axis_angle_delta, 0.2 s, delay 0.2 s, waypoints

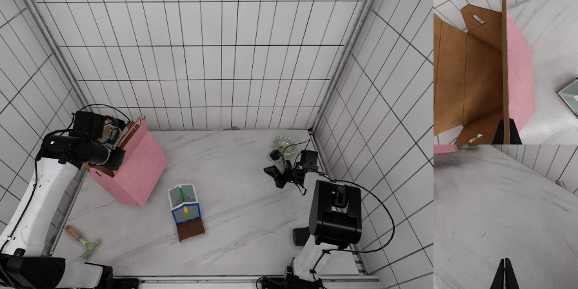R 410 -266 107, 54 68 -50, 79 -61 2, 0. L 332 268 308, 57 0 -82, -28 -94 -19, 3. Camera -130 -64 898, 66 1 -75, 0 -100 -1

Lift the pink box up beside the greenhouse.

right position: 0.0 0.0 0.0; rotation: 0.76 -0.60 0.26 0.2
left position: -3.4 0.2 -2.4; rotation: 0.96 -0.29 0.05 19.0; gripper: 0.0
